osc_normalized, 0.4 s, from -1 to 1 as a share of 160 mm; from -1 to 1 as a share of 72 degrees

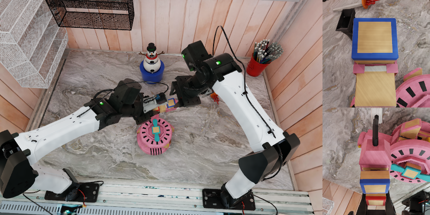R 288 -74 258, 11 44 -89, -91 -31 -27, 43. L 287 -5 188, 40 -64 -65, -91 -32 -25, 31. Camera -91 -30 853, 50 1 -86, 4 -100 2

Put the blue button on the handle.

[0.008, -0.046, 0.094, 0.068, -0.186, 0.199, -0.83, 0.065, 0.013, 0.085, -0.023, 0.000, 0.003, 0.60]
